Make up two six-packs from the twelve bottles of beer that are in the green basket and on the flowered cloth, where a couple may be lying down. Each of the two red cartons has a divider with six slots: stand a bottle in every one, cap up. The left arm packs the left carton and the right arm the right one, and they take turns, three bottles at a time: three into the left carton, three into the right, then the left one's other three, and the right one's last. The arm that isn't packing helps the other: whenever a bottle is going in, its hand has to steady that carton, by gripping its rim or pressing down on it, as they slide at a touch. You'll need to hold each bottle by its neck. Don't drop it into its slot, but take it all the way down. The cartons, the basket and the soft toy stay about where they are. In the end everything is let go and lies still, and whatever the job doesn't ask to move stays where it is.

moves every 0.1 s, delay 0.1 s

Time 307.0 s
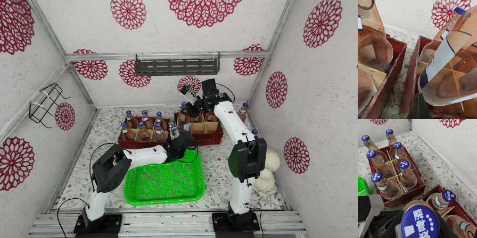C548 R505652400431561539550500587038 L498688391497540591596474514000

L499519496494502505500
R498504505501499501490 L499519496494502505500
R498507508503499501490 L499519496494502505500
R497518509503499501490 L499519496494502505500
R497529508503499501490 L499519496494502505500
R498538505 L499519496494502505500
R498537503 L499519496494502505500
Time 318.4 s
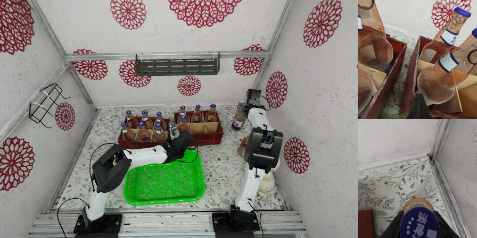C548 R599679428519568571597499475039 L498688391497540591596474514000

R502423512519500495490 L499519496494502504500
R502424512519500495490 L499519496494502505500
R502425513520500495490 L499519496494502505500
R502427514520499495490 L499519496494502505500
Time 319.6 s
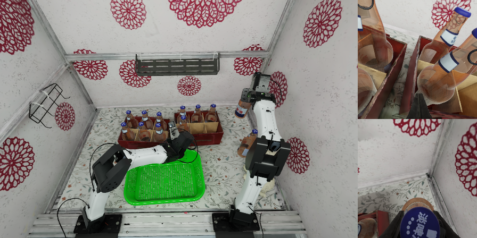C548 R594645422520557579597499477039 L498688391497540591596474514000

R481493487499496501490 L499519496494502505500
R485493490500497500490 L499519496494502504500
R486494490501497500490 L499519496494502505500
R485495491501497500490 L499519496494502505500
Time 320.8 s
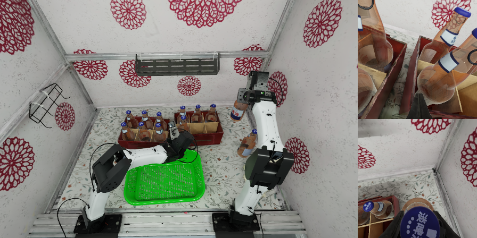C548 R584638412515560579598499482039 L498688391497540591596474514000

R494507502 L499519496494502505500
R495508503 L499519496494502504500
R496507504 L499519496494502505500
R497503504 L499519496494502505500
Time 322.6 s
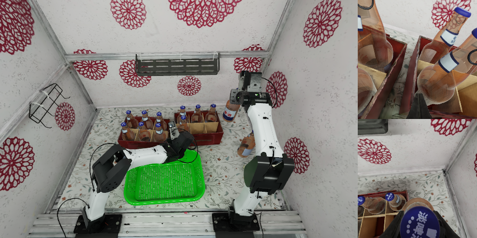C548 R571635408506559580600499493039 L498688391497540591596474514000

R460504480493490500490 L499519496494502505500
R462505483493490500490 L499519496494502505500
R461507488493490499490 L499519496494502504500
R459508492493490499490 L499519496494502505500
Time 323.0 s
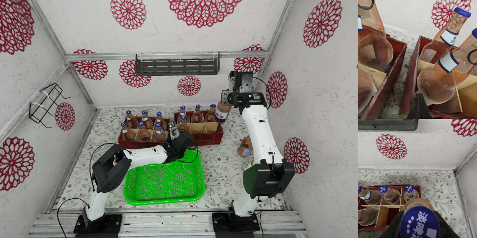C548 R557633403497561579600499504039 L498688391497540591596474514000

R460507496494491499490 L499519496494502505500
R459506499495491499490 L499519496494502505500
R460507503495491499490 L499519496494502505500
R463511506495492499490 L499519496494502505500
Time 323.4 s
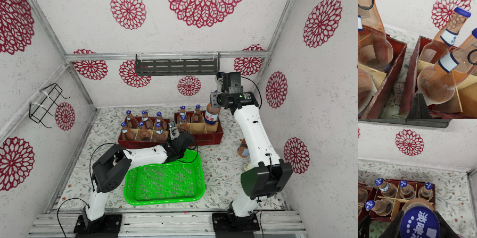C548 R542632400487562577599499517039 L498688391497540591596474514000

R475516508494495499490 L499519496494502505500
R479523509492496498490 L499519496494502505500
R483526510492497498490 L499519496494502505500
R483524510492498498490 L499519496494502505500
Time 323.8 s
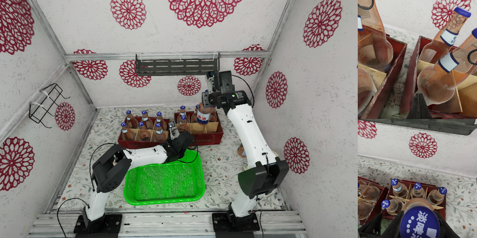C548 R533632400481562576597499525039 L498688391497540591596474514000

R484523508493498498490 L499519496494502504500
R488519508494499498490 L499519496494502505500
R494520508495500499490 L499519496494502505500
R499521510496501499490 L499519496494502505500
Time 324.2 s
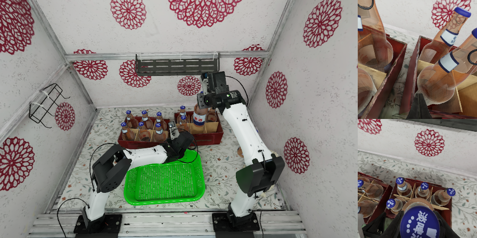C548 R528634400479564574596499529039 L498688391497540591596474514000

R501523511496502499490 L499519496494502505500
R501526510496502499490 L499519496494502505500
R502527508495502498490 L499519496494502505500
R502526506495502498490 L499519496494502505500
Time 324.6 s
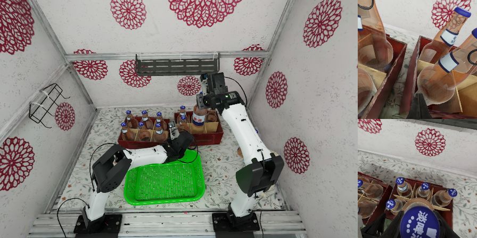C548 R527636401479564574596499529039 L498688391497540591596474514000

R502520505495502499490 L499519496494502505500
R502516505497502499490 L499519496494502505500
R502513505497502499490 L499519496494502505500
R502513505497502499490 L499519496494502505500
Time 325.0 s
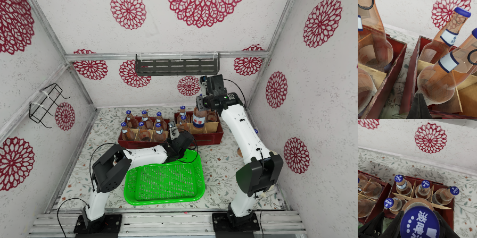C548 R527639401479565573596499529039 L498688391497540591596474514000

R502512504497502499490 L499519496494502505500
R502512504497502499490 L499519496494502505500
R502512504497501499490 L499519496494502505500
R501512504497501499490 L499519496494502505500
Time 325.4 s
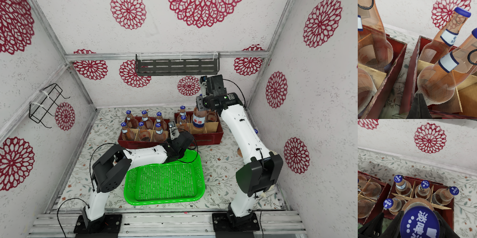C548 R528639401480565573596499528039 L498688391497540591596474514000

R501511504497501499490 L499519496494502505500
R501510504 L499519496494502505500
R501509503 L499519496494502505500
R500505501 L499519496494502504500
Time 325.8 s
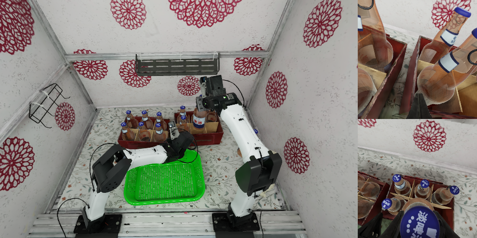C548 R528641402481567572596499527039 L498688391497540591596474514000

L499519496494502505500
L499519496494502505500
L499519496494502505500
R499500501501500501490 L499519496494502505500
R497501504 L499519496494502505500
R497505504 L499519496494502505500
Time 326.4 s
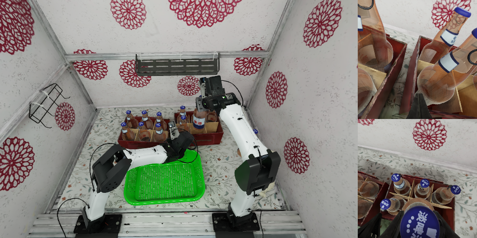C548 R528642402481567571596499527039 L498688391497540591596474514000

R497507504 L499519496494502505500
R497512503 L499519496494502504500
R498513502 L499519496494502505500
R498511501 L499519496494502505500
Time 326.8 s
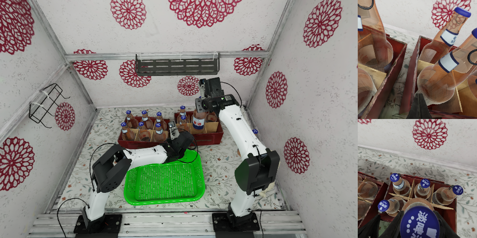C548 R528646403481568571596499527039 L498688391497540591596474514000

R498506500503499501490 L499519496494502505500
R498500500504499501490 L499519496494502505500
R498496499504499501490 L499519496494502505500
R498492497504499501490 L499519496494502505500
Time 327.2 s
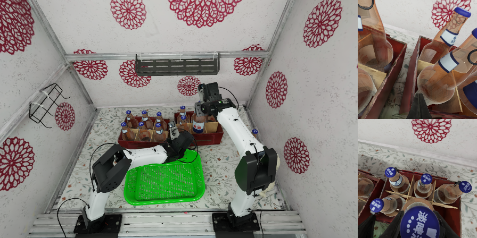C548 R528653404482570569596499527039 L498688391497540591596474514000

R499492496504499501490 L499519496494502505500
R499493495504499501490 L499519496494502504500
R499491494503499501490 L499519496494502505500
R499486494503499501490 L499519496494502505500
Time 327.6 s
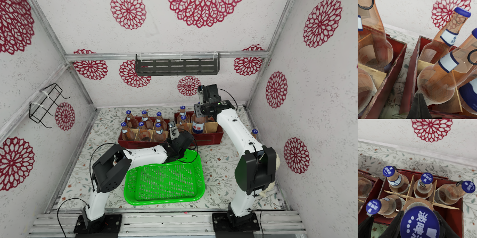C548 R527656404482570569596499527039 L498688391497540591596474514000

R499482494504499501490 L499519496494502505500
R499481494504499501490 L499519496494502505500
R499481494504499501490 L499519496494502505500
R499482495504499501490 L499519496494502504500
R499485495504499501490 L499519496494502505500
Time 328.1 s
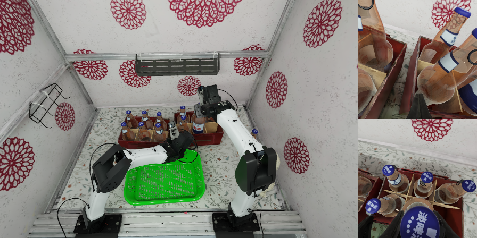C548 R528655404481569570596499527039 L498688391497540591596474514000

R499490497 L499519496494502505500
R498497499 L499519496494502505500
R499503501 L499519496494502505500
R499505502 L499519496494502505500
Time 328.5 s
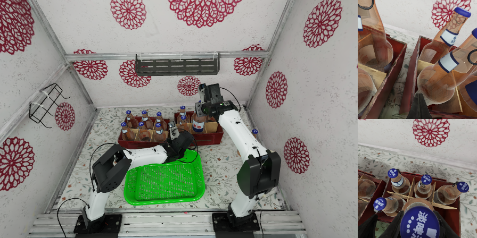C548 R527650402480567572596499527039 L498688391497540591596474514000

R499505502 L499519496494502505500
R499505502 L499519496494502505500
R499508506500500500490 L499519496494502505500
R499510510502500501490 L499519496494502505500
R499521511503500501490 L499519496494502505500
R499531511503500501490 L499519496494502505500
R500539508 L499519496494502505500
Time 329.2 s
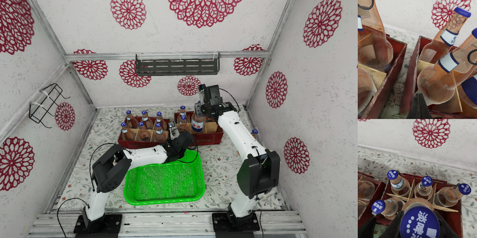C548 R527653404480565573596499527039 L498688391497540591596474514000

R500539506 L499519496494502505500
R500535506503500501490 L499519496494502505500
R500532506504500501490 L499519496494502505500
R500525506504500501490 L499519496494502505500
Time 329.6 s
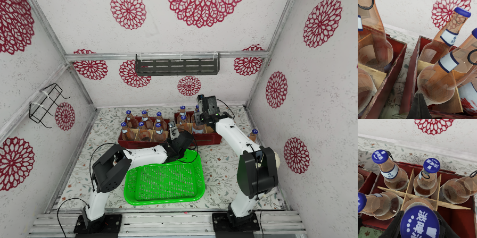C548 R527669403481568571596499527039 L498688391497540591596474514000

R500522505503500501490 L499519496494502504500
R500516505 L499519496494502505500
R500515505 L499519496494502505500
R500516503501500500490 L499519496494502505500
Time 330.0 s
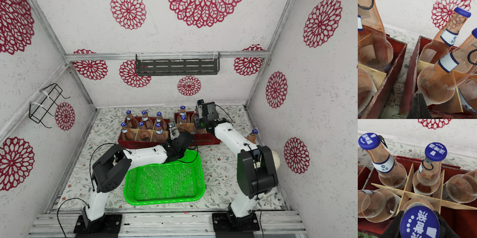C548 R528675403480567572596499527039 L498688391497540591596474514000

R501518502499500499490 L499519496494502505500
R503528495493500498490 L499519496494502505500
R504539489488500497490 L499519496494502505500
R504537488489500497526 L499519496494502505500
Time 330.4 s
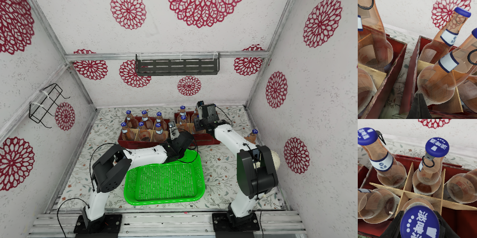C548 R528677403480566572596499527039 L498688391497540591596474514000

R505535488490500497526 L499519496494502505500
R507513482494500498523 L499519496494502504500
R511504466491500497500 L499519496494502504500
R515501454485501495500 L499519496494502505500
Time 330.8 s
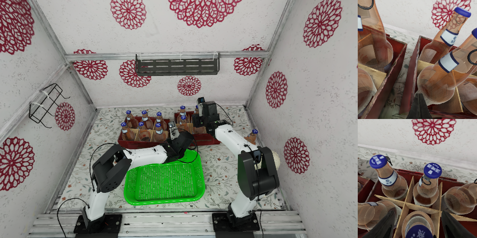C548 R527667406478555580596499527063 L498688391497540591596474514000

R516507449479501494500 L499519496494502505500
R527532455472509493500 L499519496494502505500
R538552462467517493500 L499519496494502505500
R535573469465517493500 L499519496494502505500
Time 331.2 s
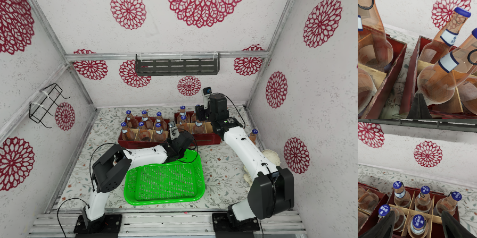C548 R529644399477542588597500526063 L498688391497540591596474514000

R527581474465513492500 L499519496494502505500
R520581477467508492500 L499519496494502505500
R517577478469506492500 L499519496494502505500
R515574479470505493500 L499519496494502505500
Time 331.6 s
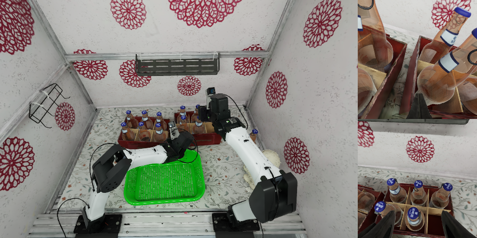C548 R532644397484547587598501518063 L498688391497540591596474514000

R515573479471504493500 L499519496494502504500
R513571480472503493500 L499519496494502504500
R524564476474511494500 L499519496494502505500
R535551471477518496500 L499519496494502505500
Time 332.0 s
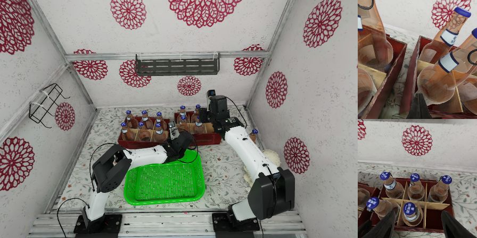C548 R535652396488554583599501514063 L498688391497540591596474514000

R543534469482523497500 L499519496494502505500
R547521469485525498500 L499519496494502504500
R546515467487525498500 L499519496494502504500
R546513465488525498500 L499519496494502505500
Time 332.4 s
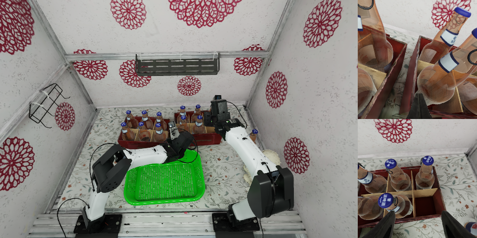C548 R545659394504562578600502493063 L498688391497540591596474514000

R545513464489525498500 L499519496494502505500
R545513463489525499500 L499519496494502504500
R544515462489525499500 L499519496494502504500
R544516461489525499500 L499519496494502505500
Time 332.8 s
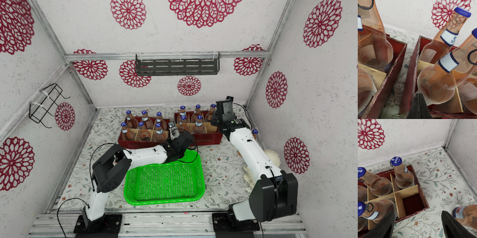C548 R557657390522562575595504469063 L498688391497540591596474514000

R543516460488525498500 L499519496494502504500
R542516460488525498500 L499519496494502505500
R541515459489525498500 L499519496494502505500
R540513459490525498500 L499519496494502504500
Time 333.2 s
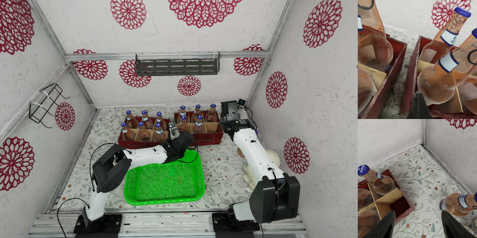C548 R569658386538563567584505447063 L498688391497540591596474514000

R529512464490518498500 L499519496494502505500
R526512465489516498500 L499519496494502505500
R524511466489514498500 L499519496494502504500
R525511466489514498500 L499519496494502504500
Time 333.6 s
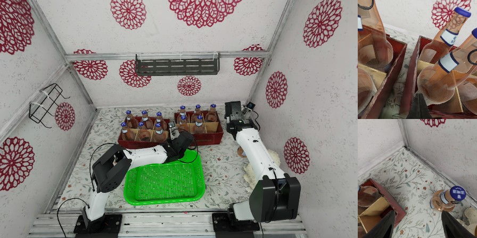C548 R578659382550563559573507432063 L498688391497540591596474514000

R519510469489511498500 L499519496494502505500
R515510470489509498500 L499519496494502505500
R513510471488508499500 L499519496494502504500
R513510472488508499500 L499519496494502505500
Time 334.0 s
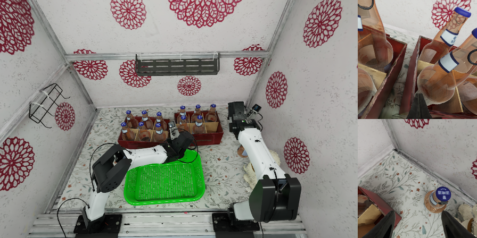C548 R583659379555563554565507424063 L498688391497540591596474514000

R513510472488508498500 L499519496494502505500
R512509474489507498500 L499519496494502505500
R512508475489507498500 L499519496494502504500
R511509475488506498500 L499519496494502505500
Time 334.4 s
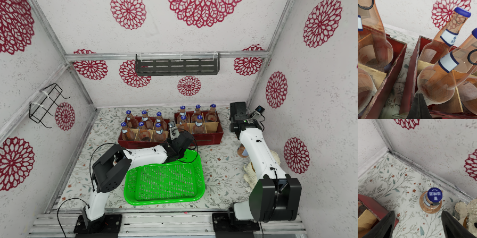C548 R586659377559563550560508420063 L498688391497540591596474514000

R508509476488504498500 L499519496494502505500
R505509478488503499500 L499519496494502505500
R503509479488502499500 L499519496494502504500
R503509479487501499500 L499519496494502504500
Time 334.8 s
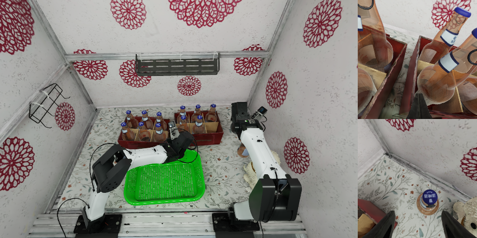C548 R588659376560563549557508418063 L498688391497540591596474514000

R502509479487501498500 L499519496494502505500
R502509480487501498500 L499519496494502505500
R502508481488501498500 L499519496494502505500
R501508484490500499500 L499519496494502504500
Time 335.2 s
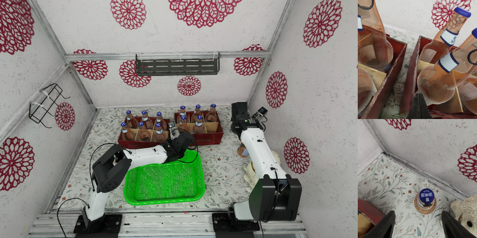C548 R589660375561564546556506418063 L498688391497540591596474514000

R500508486491500499500 L499519496494502505500
R500507489493500500500 L499519496494502505500
R500505492495500500500 L499519496494502505500
R499503495497500500500 L499519496494502504500
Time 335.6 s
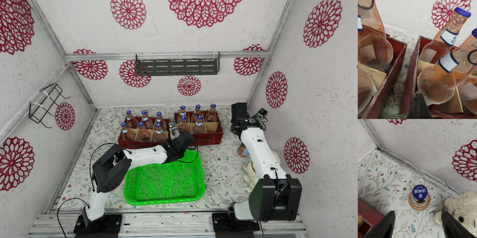C548 R589661372562567542556500417063 L498688391497540591596474514000

R499501498 L499519496494502505500
L499519496494502505500
L499519496494502505500
R500499502 L499519496494502504500
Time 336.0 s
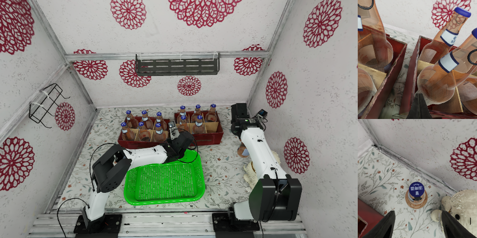C548 R589662371562568540556498417063 L498688391497540591596474514000

R500499502 L499519496494502504500
L499519496494502505500
L499519496494502505500
L499519496494502505500
R506509511503499500500 L499519496494502505500
R512518521506497500500 L499519496494502504500
R513523524507497500500 L499519496494502505500
R514535520503497500500 L499519496494502504500
R513538517501496501500 L499519496494502505500
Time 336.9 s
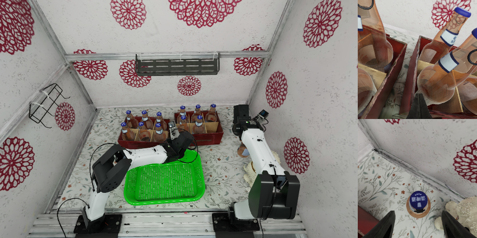C548 R593666375563565542555501416063 L498688391497540591596474514000

R511535513500497501500 L499519496494502505500
R509533507498497502500 L499519496494502505500
R506530504497498502500 L499519496494502504500
R503522501498498502486 L499519496494502505500
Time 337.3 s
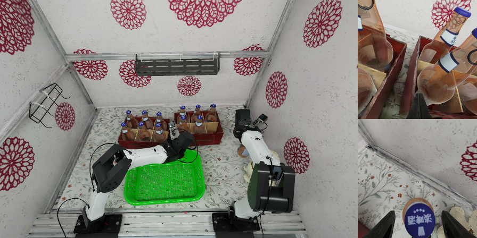C548 R598676377564565540554499416063 L498688391497540591596474514000

R501516500498498502486 L499519496494502505500
R498510500499497502493 L499519496494502505500
R497508500499497502500 L499519496494502504500
R497509500499497502500 L499519496494502505500
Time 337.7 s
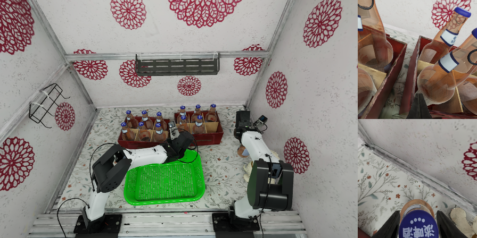C548 R599678378564566540554498416050 L498688391497540591596474514000

R497509499499497502500 L499519496494502505500
R498508499499498502460 L499519496494502505500
R499505499500499502460 L499519496494502505500
R499502499500499501460 L499519496494502504500
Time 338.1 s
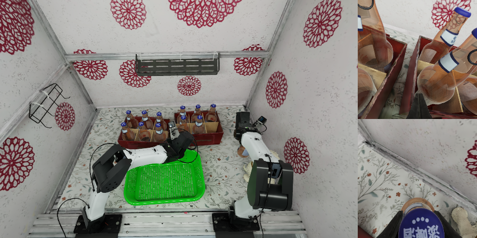C548 R598680378563567540556498417041 L498688391497540591596474514000

R499502499500500501460 L499519496494502504500
R499502499500500501460 L499519496494502505500
R499502499 L499519496494502505500
R503485503505501499490 L499519496494502505500
R506469507510503496490 L499519496494502504500
R506454509512503495490 L499519496494502504500
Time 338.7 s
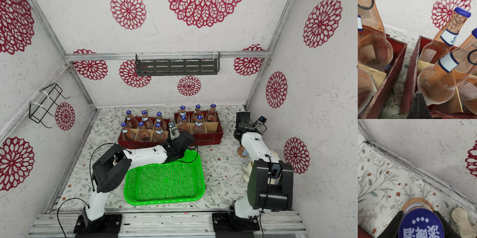C548 R598680377562567541556498417041 L498688391497540591596474514000

R507439511515503494490 L499519496494502505500
R502425507511502495490 L499519496494502505500
R503426508512502494490 L499519496494502505500
R505428510515503492490 L499519496494502505500
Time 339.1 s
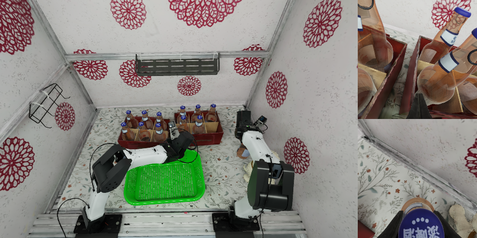C548 R597678376559571538557496418041 L498688391497540591596474514000

R503421508514503492490 L499519496494502504500
R504425508514503492490 L499519496494502505500
R506426510516503491490 L499519496494502504500
R497421518517500491490 L499519496494502504500
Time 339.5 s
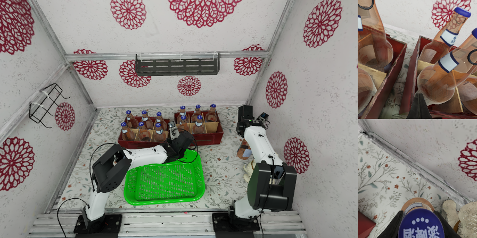C548 R596673375558574535558493419041 L498688391497540591596474514000

R497428516516500491490 L499519496494502505500
R498430516517501491490 L499519496494502505500
R493425521517499492490 L499519496494502505500
R483417529518496492490 L499519496494502504500
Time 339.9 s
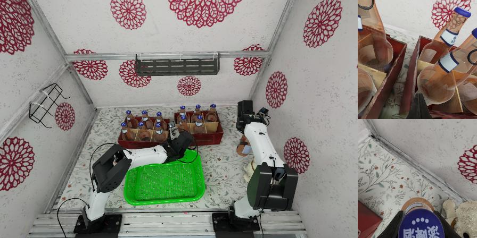C548 R593666376556574537561494421041 L498688391497540591596474514000

R485420528518496492490 L499519496494502504500
R492430524520498492490 L499519496494502505500
R489428526520498493490 L499519496494502505500
R494437521517500492490 L499519496494502505500
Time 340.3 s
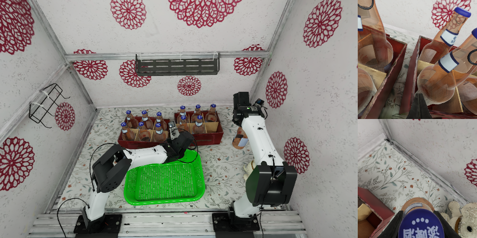C548 R587658381553573543566496425041 L498688391497540591596474514000

R499437519518501492490 L499519496494502505500
R502441515520502492490 L499519496494502504500
R506445511519503492490 L499519496494502505500
R507445511519503492490 L499519496494502505500
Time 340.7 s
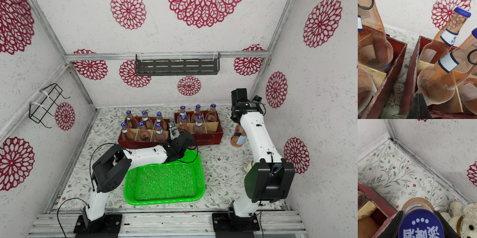C548 R584656383551574543568496427041 L498688391497540591596474514000

R507445511519503492490 L499519496494502505500
R507447511519504492490 L499519496494502504500
R507452509518504492490 L499519496494502504500
R508461506515504493490 L499519496494502505500
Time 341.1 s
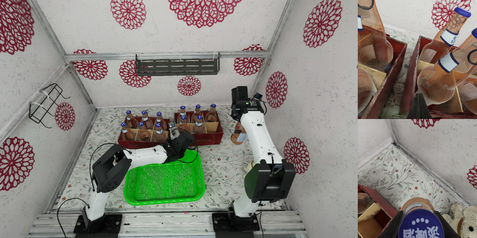C548 R584651385552571548569499427041 L498688391497540591596474514000

R509471503511504495490 L499519496494502505500
R508482501507504496490 L499519496494502505500
R505492502504503498490 L499519496494502505500
R503499502 L499519496494502504500
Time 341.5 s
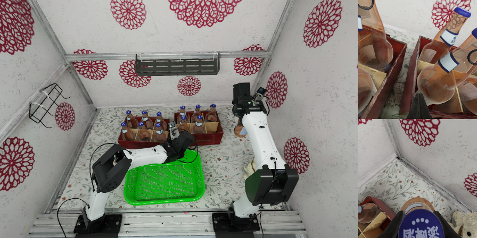C548 R586642386557563553567503425041 L498688391497540591596474514000

R501502502 L499519496494502505500
R500503502 L499519496494502505500
R499503502 L499519496494502505500
R490500508499492501490 L499519496494502504500
R481498514498484501490 L499519496494502504500
